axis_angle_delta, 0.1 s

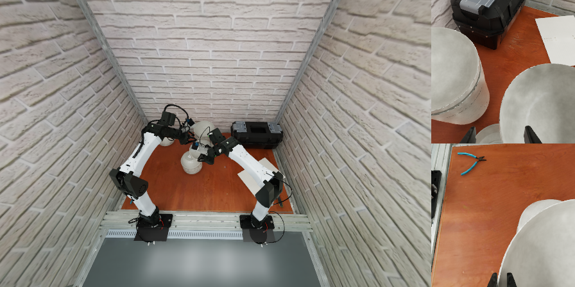R 269 40 271, 1 73 -68, 100 -3 -3, 7. L 398 84 319, 34 -72 -61, -90 -44 2, 39. Camera -112 -50 877, 64 0 -77, 1 -100 1

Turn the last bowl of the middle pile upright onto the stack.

right position: 0.0 0.0 -0.3; rotation: -0.55 -0.26 0.79 4.5; gripper: 0.0
left position: 0.0 0.0 0.3; rotation: -0.25 -0.93 0.27 0.5; gripper: 4.0
